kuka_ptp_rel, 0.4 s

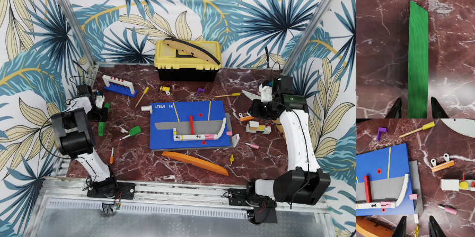R joints -3 74 77 -65 -13 5, 303 -280 224, 43 21 -88, -3 -97 -25, 26. L joints 21 100 62 -37 5 18, 339 416 36, 26 0 -97, 2 -100 0, 35. Camera -179 10 979, 50 2 -87, 5 -100 1

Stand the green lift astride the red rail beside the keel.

R: GRIP(24.5)
L: PTP_REL {A1 0.23, A2 0.04, A3 -0.02, A4 0.00, A5 0.08, A6 -0.02}
L: GRIP(36.5)
